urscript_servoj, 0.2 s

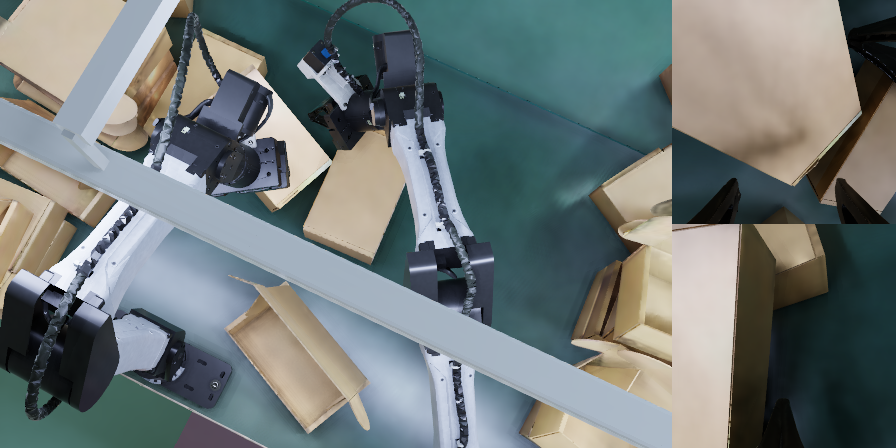R joints 34 150 134 -50 -42 -31, 421 186 60, -12 73 -67, 94 -13 -31, 0. L joints -1 80 59 -53 7 -33, 290 206 111, 26 -12 -96, 48 -84 23, 69. Camera 60 -22 1063, 22 10 -97, 43 -90 0
servoj([0.5856, 2.6200, 2.3415, -0.8710, -0.7415, -0.5431]) # right
rq_move(255) # right
servoj([-0.0183, 1.4039, 1.0271, -0.9264, 0.1147, -0.5730]) # left
rq_move(67) # left

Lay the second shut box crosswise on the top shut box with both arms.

servoj([0.5857, 2.6166, 2.3461, -0.8744, -0.7469, -0.5402]) # right
servoj([-0.0161, 1.4183, 0.9886, -0.8739, 0.0818, -0.5709]) # left
rq_move(69) # left
